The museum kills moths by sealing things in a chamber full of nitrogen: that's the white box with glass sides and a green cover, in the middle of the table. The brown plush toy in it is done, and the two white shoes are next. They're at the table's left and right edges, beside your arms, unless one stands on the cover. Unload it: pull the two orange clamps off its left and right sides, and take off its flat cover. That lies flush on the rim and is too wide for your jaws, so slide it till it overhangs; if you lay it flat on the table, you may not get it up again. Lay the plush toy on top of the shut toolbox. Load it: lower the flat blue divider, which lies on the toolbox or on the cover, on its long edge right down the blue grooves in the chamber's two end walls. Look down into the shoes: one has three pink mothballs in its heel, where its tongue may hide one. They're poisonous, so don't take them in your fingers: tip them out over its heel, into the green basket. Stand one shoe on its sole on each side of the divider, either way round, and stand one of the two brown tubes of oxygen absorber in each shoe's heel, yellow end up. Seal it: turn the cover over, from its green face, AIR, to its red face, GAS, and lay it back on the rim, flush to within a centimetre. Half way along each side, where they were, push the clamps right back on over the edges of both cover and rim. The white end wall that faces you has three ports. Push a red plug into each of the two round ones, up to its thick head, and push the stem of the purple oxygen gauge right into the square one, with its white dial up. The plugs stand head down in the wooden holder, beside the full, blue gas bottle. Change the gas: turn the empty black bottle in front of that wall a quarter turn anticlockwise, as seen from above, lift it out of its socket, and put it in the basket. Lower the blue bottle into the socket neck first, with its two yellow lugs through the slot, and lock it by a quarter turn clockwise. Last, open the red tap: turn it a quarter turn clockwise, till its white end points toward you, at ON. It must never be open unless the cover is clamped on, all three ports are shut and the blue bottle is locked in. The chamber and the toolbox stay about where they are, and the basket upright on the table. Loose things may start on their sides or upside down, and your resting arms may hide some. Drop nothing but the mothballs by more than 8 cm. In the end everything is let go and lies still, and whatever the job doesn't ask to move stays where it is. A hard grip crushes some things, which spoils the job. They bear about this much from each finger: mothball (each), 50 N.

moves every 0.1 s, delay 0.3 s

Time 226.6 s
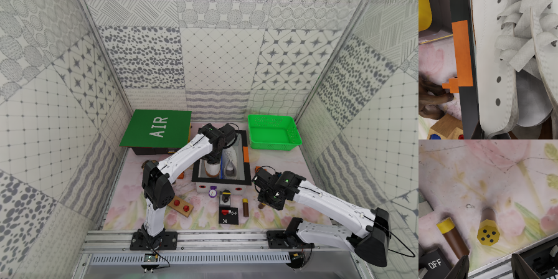C551 R569696317508598515589500454045 L499675363483592535596523486010

L502498504504501497491
L502497504504501497491
L502498504504501498491
L502499504504501498491
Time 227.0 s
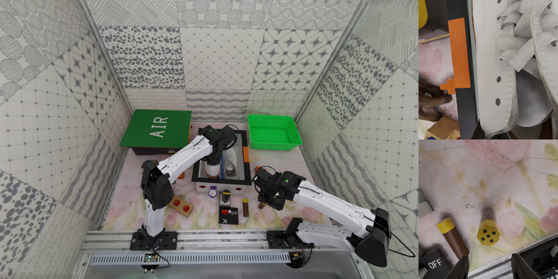C551 R569696317508598515589500454045 L499678363483592535596523486010

L501499504504501498491
L501499504504501498491
L501498505504501497491
L502497505504501497491
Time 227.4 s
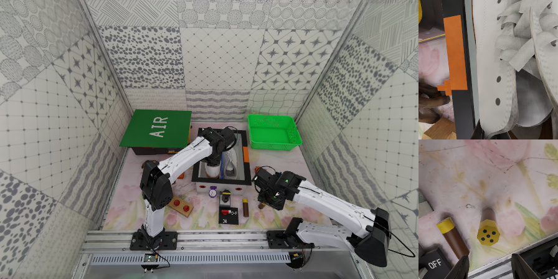C551 R569696317508598515589500454045 L499681363483592535596523486010

L502497505504501497491
L502498505504501497491
L501498504504501498491
L501499504503501498491
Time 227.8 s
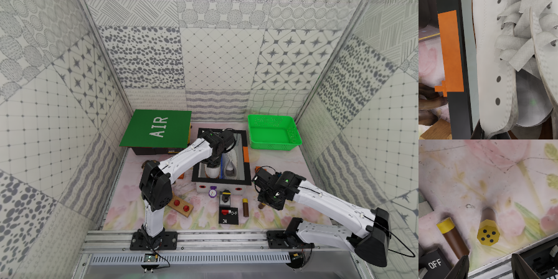C551 R569696317508598515589500454045 L499683363483592535596523486010

L501499505503501498491
L501498505503501498491
L501499505503501498491
L501500505503501498491
